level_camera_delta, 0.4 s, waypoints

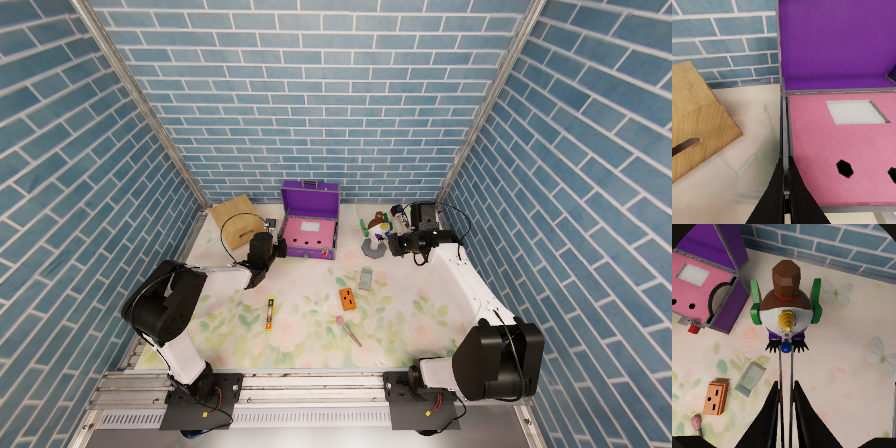R 200 615 435, -19 80 56, 95 0 32, 17. L -215 709 520, 8 42 90, 100 -1 -9, 4. Camera 801, 1 77 64, 100 -1 0

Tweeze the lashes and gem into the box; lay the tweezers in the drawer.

R503497496499501500497 L500500500500500500496
